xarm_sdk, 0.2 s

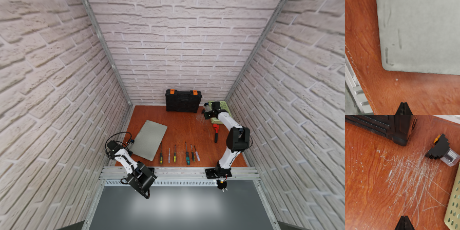R 482 -268 137, 56 16 -81, 34 -94 4, 0. L 122 433 66, 25 15 -96, -33 -92 -23, 0. Camera -122 65 892, 62 0 -78, 0 -100 1
right.set_servo_cartesian([481.6, -267.5, 136.8, 176.8, -35.5, 21.6])
right.set_gripper_position(0)
left.set_servo_cartesian([122.0, 433.3, 65.6, -166.4, -10.4, -22.3])
left.set_gripper_position(0)

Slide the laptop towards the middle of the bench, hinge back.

right.set_servo_cartesian([467.8, -225.6, 151.4, 176.8, -38.0, 29.8])
left.set_servo_cartesian([122.0, 433.3, 65.6, -166.4, -10.5, -22.3])
